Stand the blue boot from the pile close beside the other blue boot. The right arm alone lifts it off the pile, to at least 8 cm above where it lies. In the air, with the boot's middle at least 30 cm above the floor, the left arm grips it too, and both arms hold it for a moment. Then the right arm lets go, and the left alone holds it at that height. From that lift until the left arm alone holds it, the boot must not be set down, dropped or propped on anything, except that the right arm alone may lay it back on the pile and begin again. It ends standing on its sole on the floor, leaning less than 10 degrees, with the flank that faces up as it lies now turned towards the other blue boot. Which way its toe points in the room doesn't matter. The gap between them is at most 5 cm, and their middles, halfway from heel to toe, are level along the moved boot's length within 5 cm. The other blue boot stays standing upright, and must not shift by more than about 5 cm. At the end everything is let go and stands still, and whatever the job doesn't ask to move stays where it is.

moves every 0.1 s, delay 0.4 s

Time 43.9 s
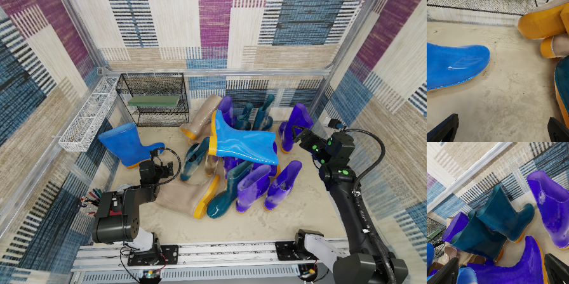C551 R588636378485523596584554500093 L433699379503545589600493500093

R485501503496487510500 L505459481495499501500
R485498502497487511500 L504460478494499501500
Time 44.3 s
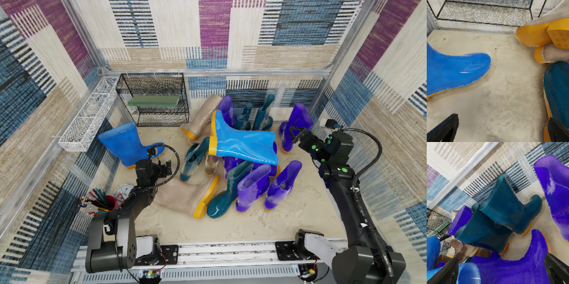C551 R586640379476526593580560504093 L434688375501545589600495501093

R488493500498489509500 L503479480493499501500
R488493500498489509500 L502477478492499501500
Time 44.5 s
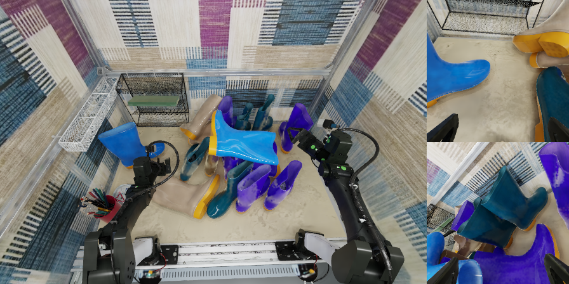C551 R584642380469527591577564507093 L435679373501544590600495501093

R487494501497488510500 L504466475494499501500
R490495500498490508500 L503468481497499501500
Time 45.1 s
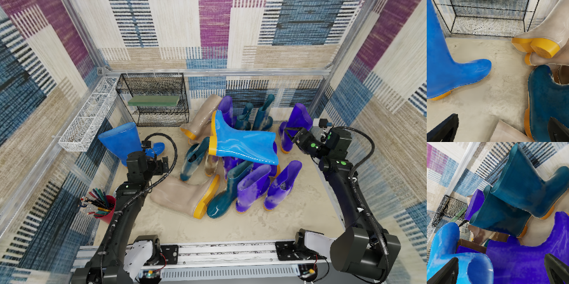C551 R580643380452528584566574513093 L436665364499550587600498503093

R491496498496490509500 L503470477497499501500
R491494498496489510500 L502475477495499501500
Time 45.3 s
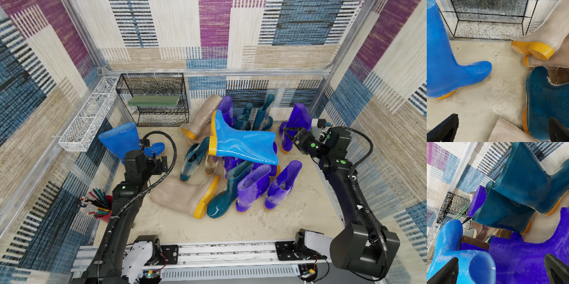C551 R578643380448527581562577514093 L436661362498551586600499503093

R492495499495489510500 L502471476495499501500
R493495499496491508500 L501475481497499500500
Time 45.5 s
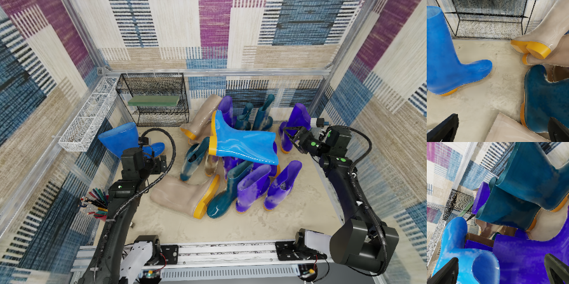C551 R577644381443527578558580515093 L437655359498552585600499503093

R492494497496491508500 L501482483496499500495
R493493497496491508500 L501487484496499500495
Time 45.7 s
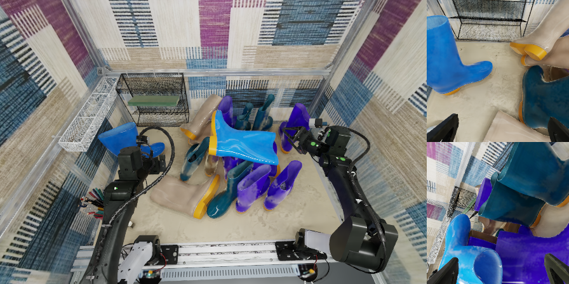C551 R576644380439526575554583515093 L437651356498553584600500503093

R494494498496491509500 L502485486497499500500
R495495498496491508500 L501484488
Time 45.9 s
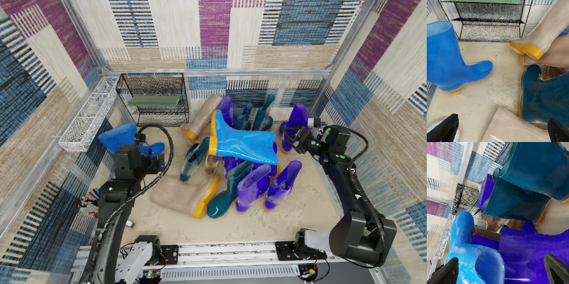C551 R575645381435525571550586515093 L438645353497554584600501503093

R495495498496492507500 L501487490
R496493498498494505500 L500490492
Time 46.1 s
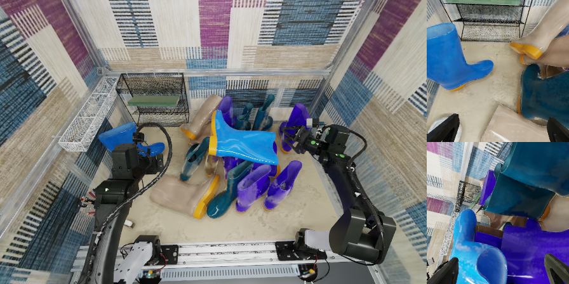C551 R574644380431524569546587515093 L438643351497555583600501503090

R495493498496491508500 L500494495
R494494497493488512500 L500495496
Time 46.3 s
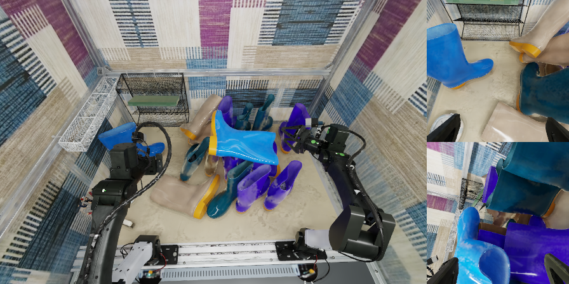C551 R573645380428523566542589515093 L438641349497556583600502503089

R493496498490486514500 L500494498
R492497497489485515500 L500493498
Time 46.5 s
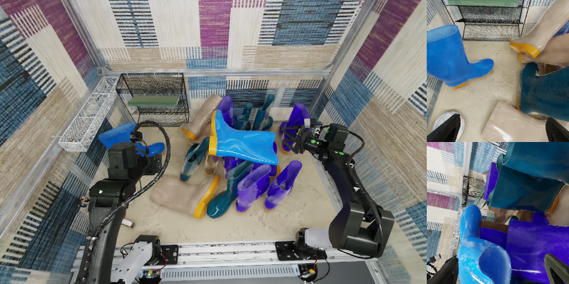C551 R573645380426522563539591514093 L438639348497556582600502503089

R492496496490485514500 L500493499
R493496495492486513500 L500492498
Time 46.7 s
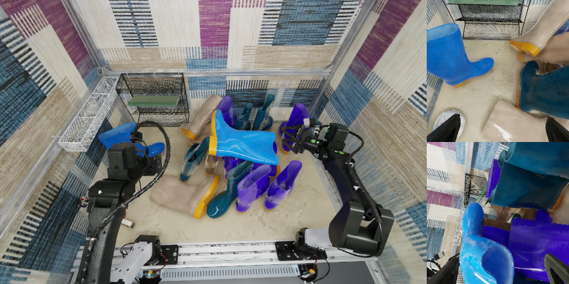C551 R572644380423521560536592514093 L438639347496557582600502503089

R495495495495490509500 L500492499
R497494495497493506500 L500492499
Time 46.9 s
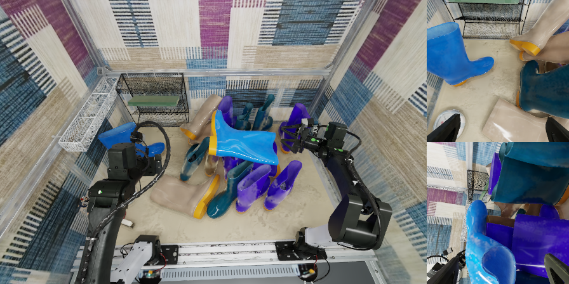C551 R572645381418519555529595511093 L438639347496558582600502503089

R498492497500495503500 L500492499
R499493498500497502500 L500492499
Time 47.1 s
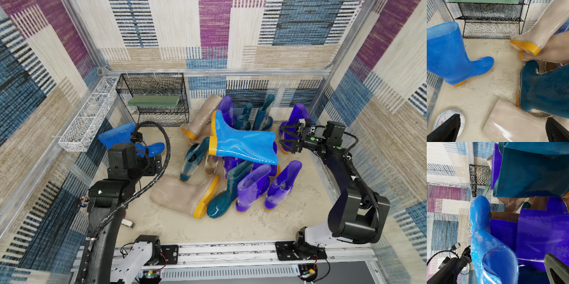C551 R571646381414516548522597508093 L438639347496558582600502503089

R500495499500497502500 L500492499
R500497499 L500493499
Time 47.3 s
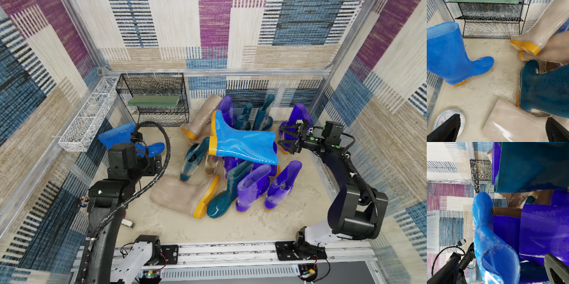C551 R570646380412514544518598505093 L438639347496558582600502503089

R500497499 L500494499
R500497499 L500494499
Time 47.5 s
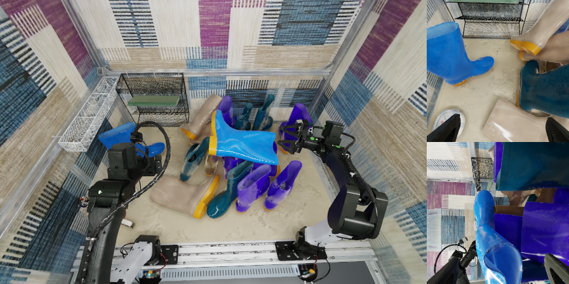C551 R570645380411513543517598505093 L438639347496558582600502503089

R500497499 L500494499
R500497500 L500494499
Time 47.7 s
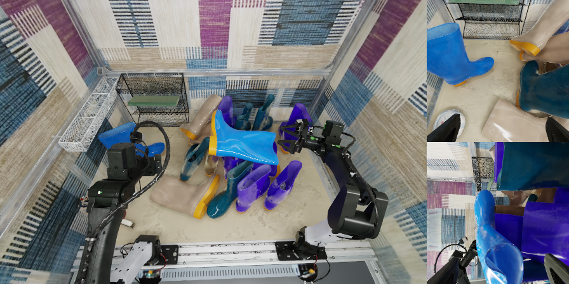C551 R570645380411513543517598505093 L438639347496557582600502503089

R501497500 L501496499
R501497500 L500498500
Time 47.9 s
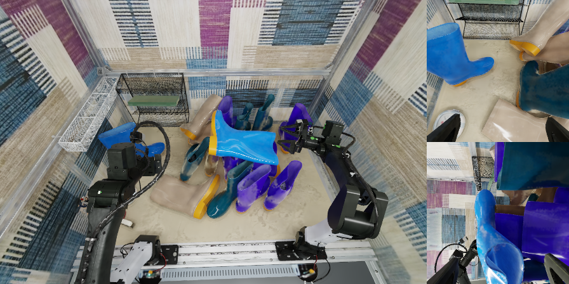C551 R569645380411513543517598505093 L438639347496557582600502503089

R501497500
R501497500
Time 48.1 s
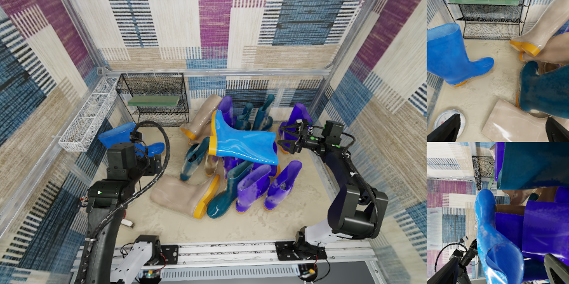C551 R569645380410513542516598506093 L438638347496557582600502503089

R501497500
R490500495501494501500 L500500500500500501492
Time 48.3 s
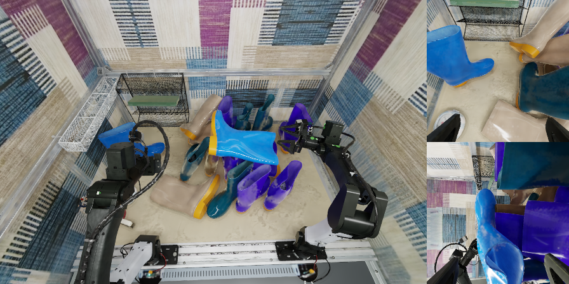C551 R569645380410512542516599505093 L438637347496557582600501504089

R480503491502489501500 L500500500500500501492
R467504490502485502500 L506498498501504503495
R459503491503483502500 L513496497502507506500
R457500494503484502500 L521495496504512510500
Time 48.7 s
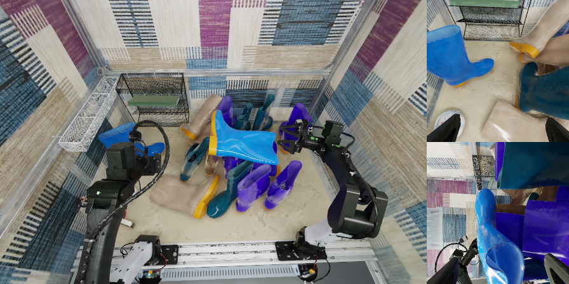C551 R569645380410512542516599505093 L438637347496557582600501504087

R461497498504487502500 L524494495506514513500
R468495501504490502500 L525492494508514515500
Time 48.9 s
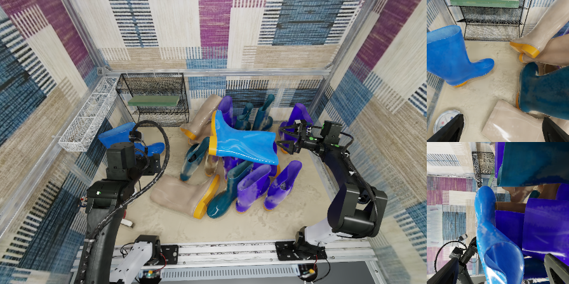C551 R567646379408512538516599506093 L438637347496556582600502504081

R474494502503492502500 L525492496509514517500
R485496502502495501460 L525495498509514518500
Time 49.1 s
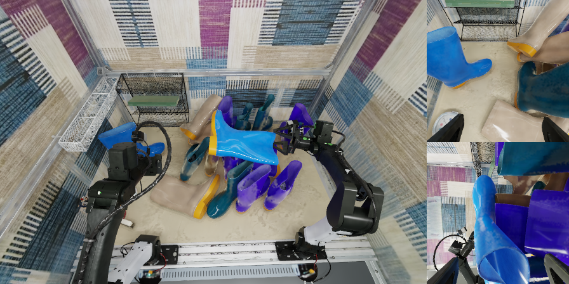C551 R560647377405511530514599507093 L441637347499556583600503499081

R493498502501497501460 L524495499509513518500
R498498502501499501460 L525496500509513518500
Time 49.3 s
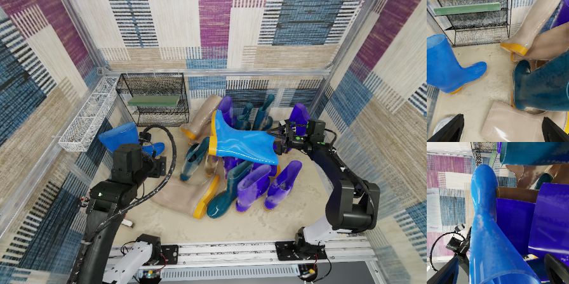C551 R553647377403510523513599510093 L446636345503554584599509490081

R498499502500500500460 L526494500510512518500
R499502502498500500460 L528493500512512518500
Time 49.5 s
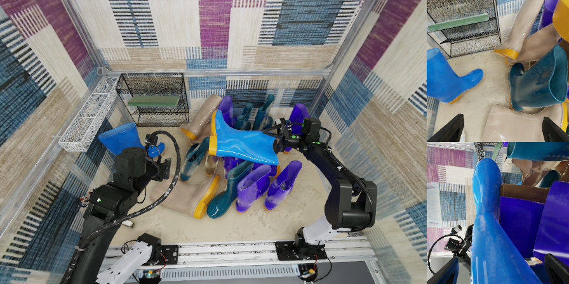C551 R549646377402509520512599512084 L451633343508549587597516482081

R499504502498500499460 L529493500512511518500
R499504502498500499460 L530493500513510519500
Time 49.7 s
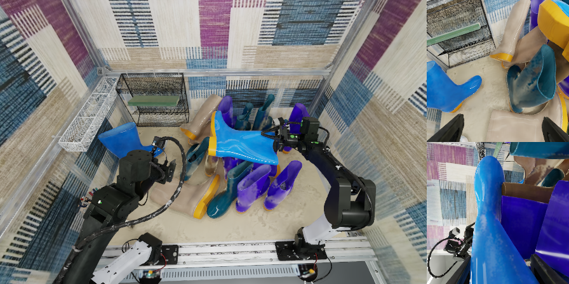C551 R548646377402508518511599513062 L456632342512546588593524474081

R499504502 L531492500513510519500
R499491502498501501490 L532492499514509519500
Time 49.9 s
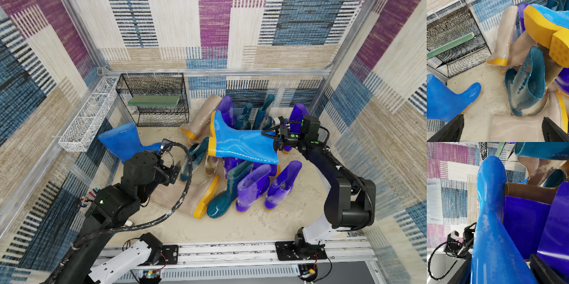C551 R548645377402508518510598514061 L461630340517543589589533468081

R499476502499501503490 L533492499514508518500
R499476502499501503490 L523494501511505514500
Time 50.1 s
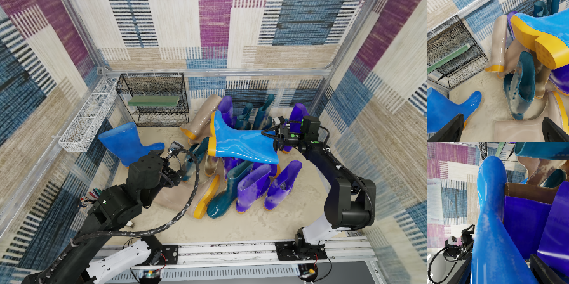C551 R548644377402508517510598514060 L467628339521539590583541463081

R499466501500503503460 L524494500512504513500
R499459501499504504460 L528491497513505514500
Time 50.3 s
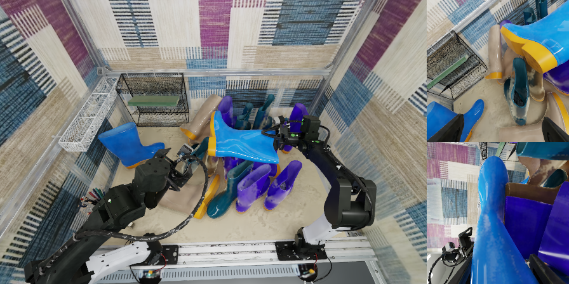C551 R548644377402508517510598514060 L472626338525535590576551459081

R499467501498504504460 L525493496511505511500
R501455496503504503460 L528493495511504512500
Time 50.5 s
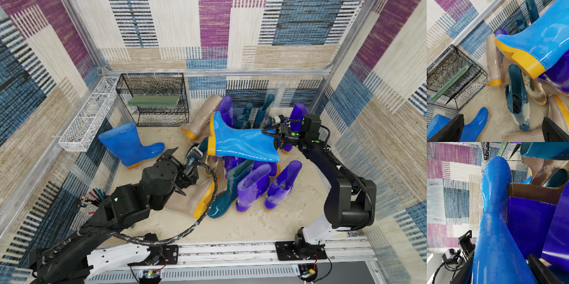C551 R548641377402506517509599514055 L478625337528532591569559458081

R503445489507504502460 L529491494512504512500
R503443485509503501490 L528491494511504511500
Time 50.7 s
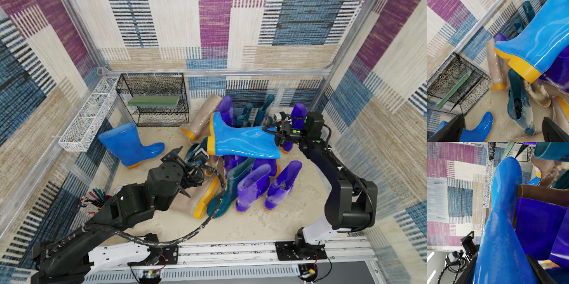C551 R548638377402505517507599513049 L481624336529529591565565459081

R504431478513504500490 L529486492512503510500
R507425474515506499490 L530483492513503509500
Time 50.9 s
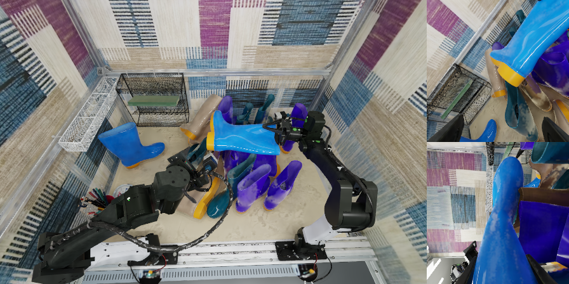C551 R548636379402504520506600507049 L487623335532526591558571460081

R508427472514506498490 L532481490513503508500
R511433467514509497490 L533481489513502508500
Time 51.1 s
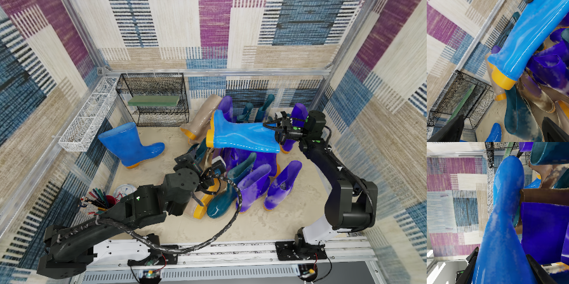C551 R549634379403504522505600503049 L493623334533524591552576461081

R513442463513511495490 L534480488514502508500
R514451462512512495490 L534479487513502508500
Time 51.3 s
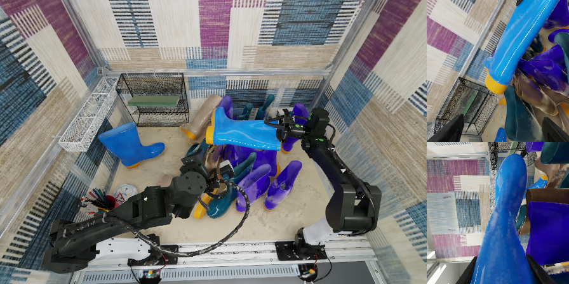C551 R549629378403504524505600503049 L497622332534522591546581464081

R515458461512513493490 L535480487513501508500
R515463459513513492490 L536479486513500507500
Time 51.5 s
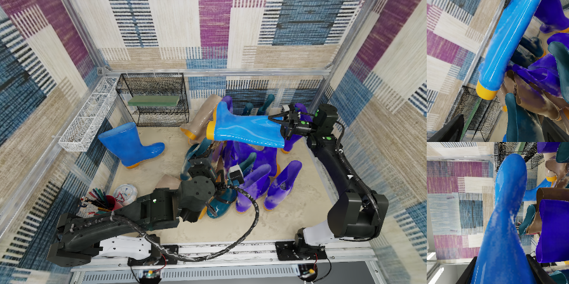C551 R551621376404504527506600505049 L503620330536518591540585467081

R515467459513513492490 L535481485512500507500
R515469458513512492490 L535482484512500506500
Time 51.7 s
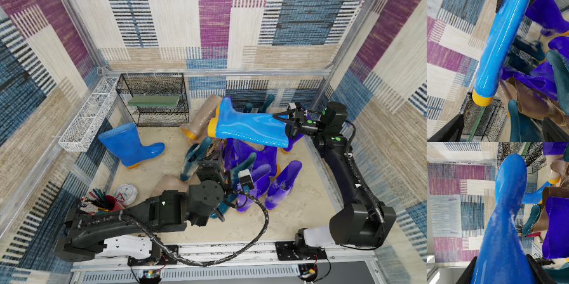C551 R553615372406505533508599506049 L509619327538514591535589471081

R514468457514512491490 L535482484511500506500
R512468457514510491490 L534482484510500505500
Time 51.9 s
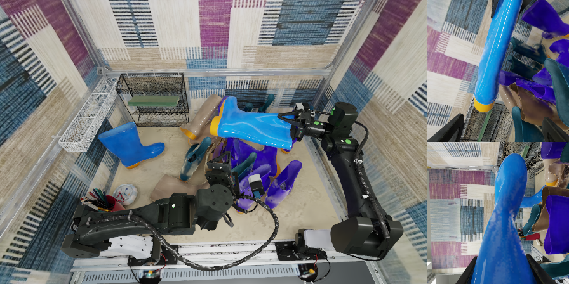C551 R556612368409508540511599506049 L515616325539511591530592476081

R510467458515509491490 L533482485510500505500
R507468461515507492490 L529484487509500504500
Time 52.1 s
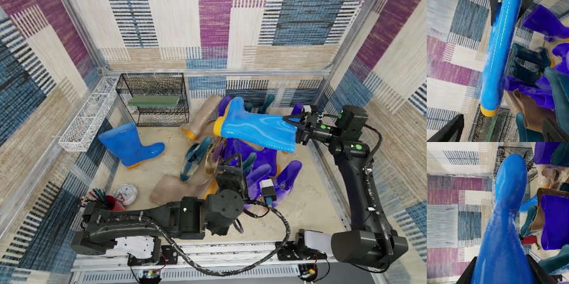C551 R559611363413511547515599505049 L522615322540507591526595481081

R504470465515505492490 L525486489508500503500
R501471469514503493490 L521488490506500502500
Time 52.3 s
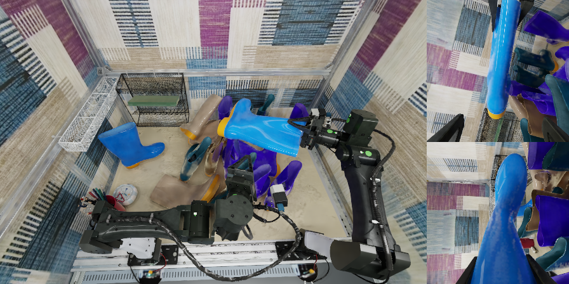C551 R563610359417514554519598503049 L528613319541504591522597486081

R498472475514500494490 L514491493504500501500
R495473480514497495490 L512492494504500501500
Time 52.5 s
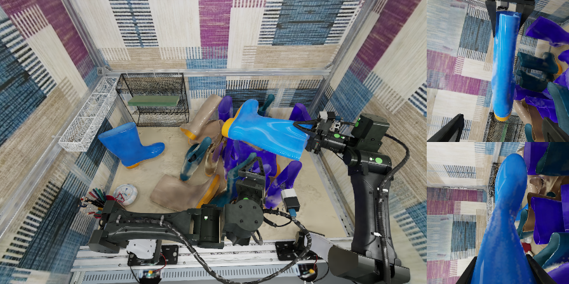C551 R566609354422517560523597502049 L533611317541501591519598490081

R492473483514496495490 L511494495503500501500
R491472484515495496490 L512495494503501501500
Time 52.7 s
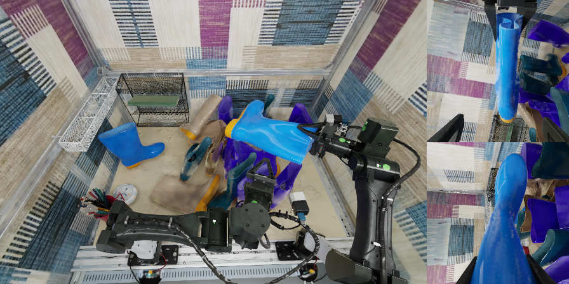C551 R568608351426518564525597501049 L537609315541499591517598494081

R491471485516495496490 L513497494503501501500
R491471486516494496490 L512498494503501501500
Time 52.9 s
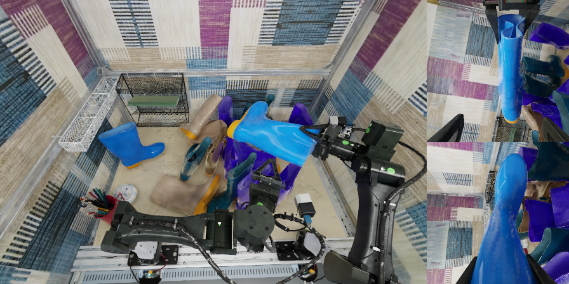C551 R569608349428520566526596500049 L539608314541497591516599496081

R491471486516494496490 L512498494503501501500
R491471486516494496490 L512497494
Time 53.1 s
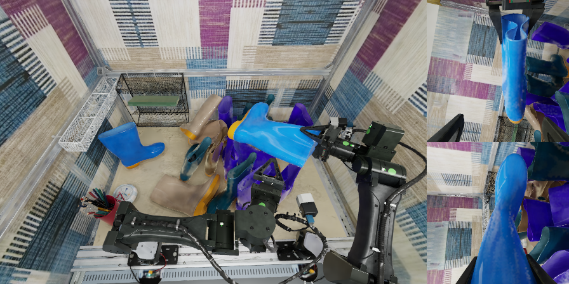C551 R569608349428521567527596499049 L540607314540496591516599497081

R491471486516494497490 L509497495
R491470486516494497490 L507498497
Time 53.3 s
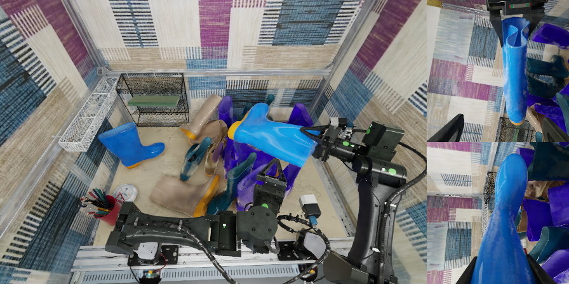C551 R569609349429521567527596499049 L542606313541495591515599498081

R491471486515494497490 L504500498
R491473487514494497490 L504501498
